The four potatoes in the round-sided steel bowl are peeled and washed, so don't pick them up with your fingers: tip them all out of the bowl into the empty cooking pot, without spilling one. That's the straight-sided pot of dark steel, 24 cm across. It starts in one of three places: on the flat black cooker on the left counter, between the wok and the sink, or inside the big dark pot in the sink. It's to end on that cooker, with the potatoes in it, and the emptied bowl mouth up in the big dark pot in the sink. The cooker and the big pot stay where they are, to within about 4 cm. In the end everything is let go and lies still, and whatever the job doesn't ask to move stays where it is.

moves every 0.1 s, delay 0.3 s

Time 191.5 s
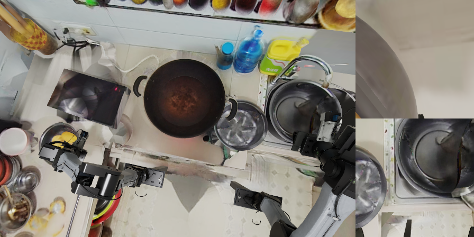C578 R594684269510587548598499481092 L350747255468594515586535463008

L493497508504502504493
L491495508504502505493
L492494508504502504493
L494496507504501503493
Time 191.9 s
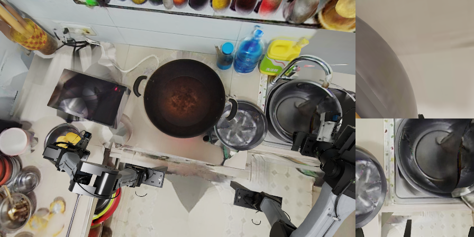C578 R594684269510587548598499481092 L351752255471595514586533462008

L495498507504501502493
L496498506503501502493
L497498506503501501493
L497497506503501501524
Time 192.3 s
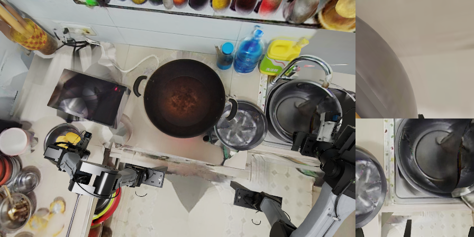C578 R594684269510587548598499481092 L351753255469594515586535462008

L497497506503501501524
L498498506503501500516
L499498505503501500500
L499498505503501500500
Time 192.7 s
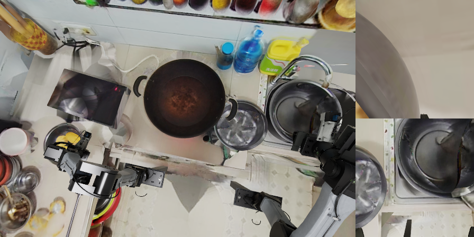C578 R594684269510587548598499481092 L350752256467593515585536462022

L499498505503501500500
L498498502501501500500
L497498500500501501500
L497498500
L497499500
L498499500
L498499500
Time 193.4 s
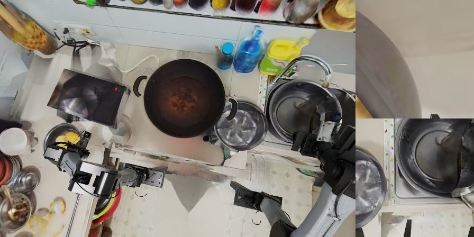C578 R594684269510587548598499481092 L350752256467593516585536462030

L498499500
L498499500
L498499500
hold
L498499500
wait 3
L499499501
L499498501
L499498501
L499493501
L499487501500500502500
L501471500501500504500
L501455499502500506500
L505439500503501508500
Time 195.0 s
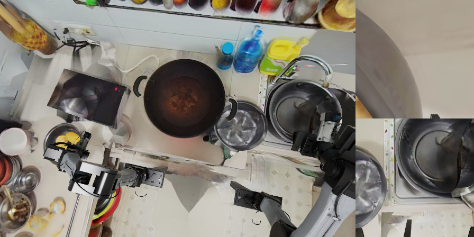C578 R594684269510587548598499481092 L350753255467593515585536461030

L509433501503502509500
L520446505502504506509
L527459509501506504509
L527471511501506502500
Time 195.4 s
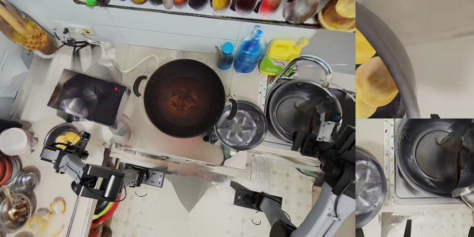C578 R594684269510587548598499481092 L354743254468593515585535461030

L530477514500508502500
L534480515500508501500
L539482515499509500500
L529487510499505500500
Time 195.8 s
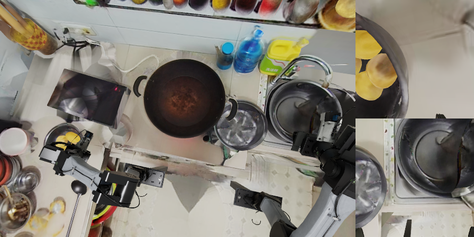C578 R594684269510587548598499481092 L363732255469593517583536457039

L529489508499505500500
L534489508499506499500
L540486510499508499500
L530487507499505500500
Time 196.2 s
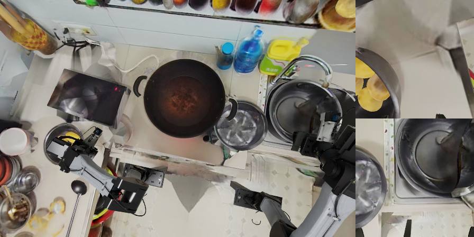C578 R594684269510587548598499481092 L373728260472594519578534447039

L529487507499505500500
L533485507499506501500
L537480510501508501500
L526480508502504503500
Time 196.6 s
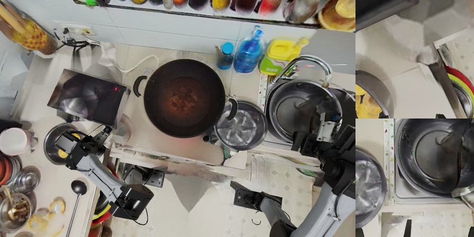C578 R594684269510587548598499481092 L385726263478596520574529439039

L526480507502504502500
L531480507502505501500
L536477508502507501500
L526479506503504502500
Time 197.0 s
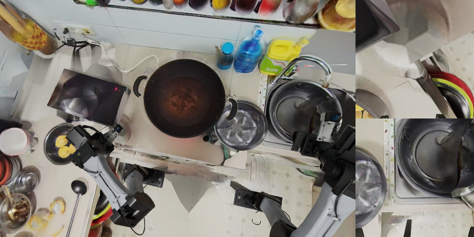C578 R594684269510587548598499481092 L397723266483596520567527431039

L526480505503504501500
L531480504503505500500
L537478506504508500500
L527481504504504501500
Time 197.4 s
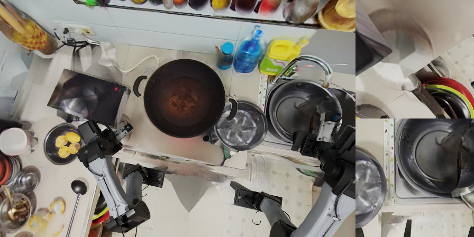C578 R594684269510587548598499481092 L408718268487597521559525423039

L527481503504503500500
L531481502503505500500
L537479503503507499500
L527483502503503499500
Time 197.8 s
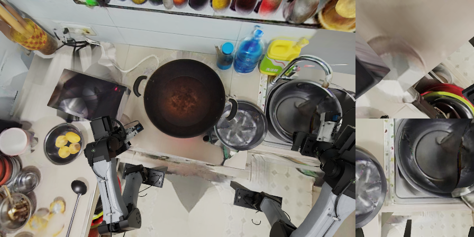C578 R594684269510587548598499481092 L420714270492597523550524417039

L526484501503503499500
L531484500502504499500
L537482500502507499500
L527484500503503499500
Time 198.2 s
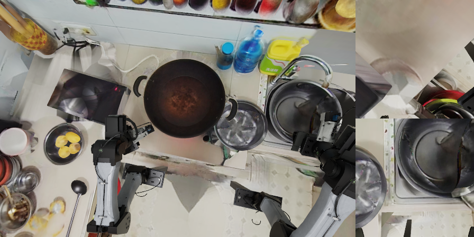C578 R594684269510587548598499481092 L432710271497597525540525412039

L526486499503502499500
L530485498503504500500
L537484498503506499500
L527487498503503499500
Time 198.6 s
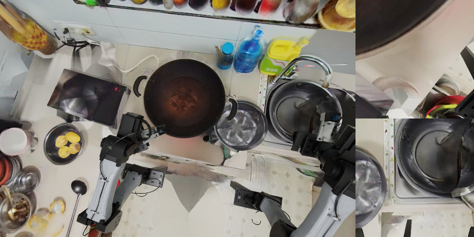C578 R594684269510587548598499481092 L444707272501597525530523408039

L526488497503502499500
L530488496503503499500
L537487495503505499500
L527489497503503499500
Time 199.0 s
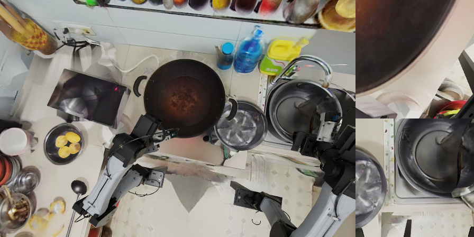C578 R594684269510587548598499481092 L455704271505597525521523405039

L527490496504502499500
L532490496504503499500
L539490495504505499500
L529491498504503499500
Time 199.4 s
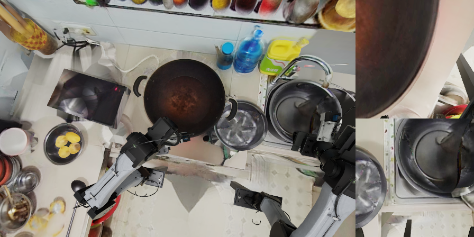C578 R594684269510587548598499481092 L467702269508597524512523403039

L529493497505503498500
L534493496505504498500
L541494495505505498500
L530495497504503498500
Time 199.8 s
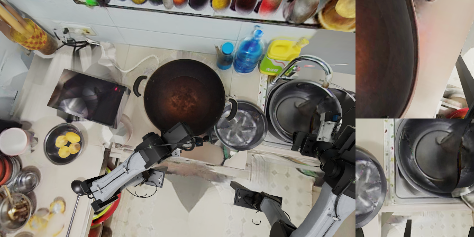C578 R594684269510587548598499481092 L478702267509597523504523403039

L530496497505503498500
L534495496505504498500
L541498494505505498500
L530498496504503499500
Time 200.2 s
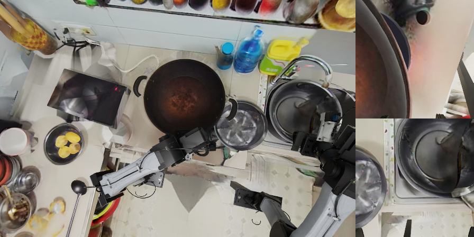C578 R594684269510587548598499481092 L490703265511597524497524403039

L530499496504503498500
L535499497505504497500
L541502495505505498500
L530502495504503499500
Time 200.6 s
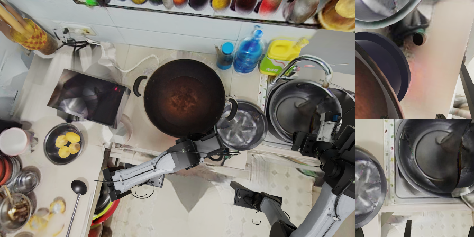C578 R594684269510587548598499481092 L502705263513596524491525404039

L530503496505503499500
L534503496505504498500
L540506495505505497500
L530505495504504499500
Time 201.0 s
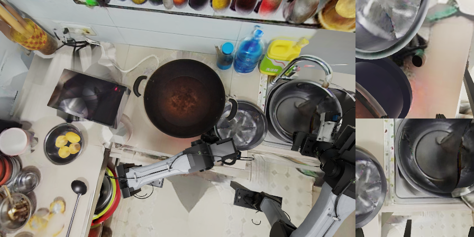C578 R594684269510587548598499481092 L513709262515596524485526405039

L528507496504504499500
L531508497505505498500
L532512497505505498500
L523510496504505499500
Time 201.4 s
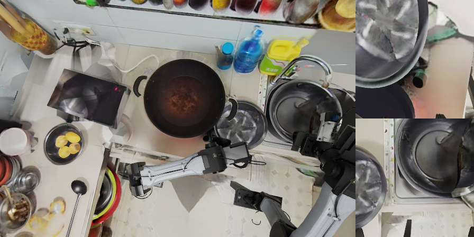C578 R594684269510587548598499481092 L524714260517595525480528406039

L518508498504504499500
L515506499504503499500
L513508499504503500500
L511509499504503500500
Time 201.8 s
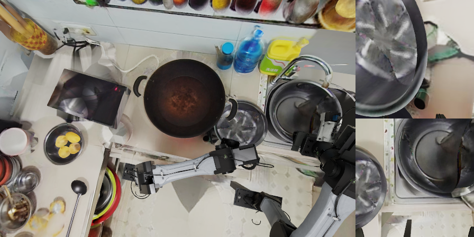C578 R594684269510587548598499481092 L533719260519595525477529407039

L509506498504502500500
L505506498503502501500
L503508498503502502500
L502509498503501502500
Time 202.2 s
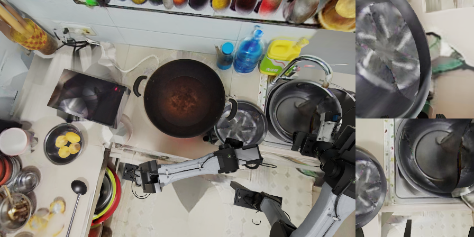C578 R594684269510587548598499481092 L537722261521594526476531408039

L501511498503501502500
L499512499502501502500
L497511498502501503500
L497508498502501504500
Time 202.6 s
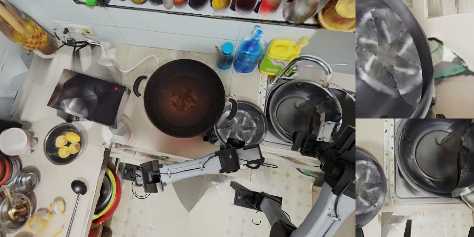C578 R594684269510587548598499481092 L539724261523594526476532408039

L497506498502501503500
L498505498502501503500
L497503498502501502500
L497503498502500502500
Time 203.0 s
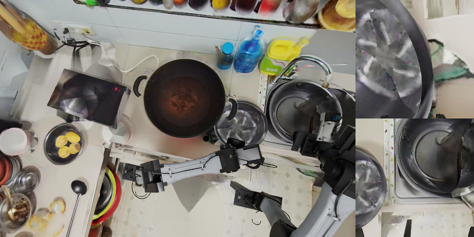C578 R594684269510587548598499481092 L539725261523594526475532408039

L497504498502500502500
L497504498502500502500
L497504498502500502500
L497504498502500502500
L497503498502500502500
L498502498
L499501498
L499501498
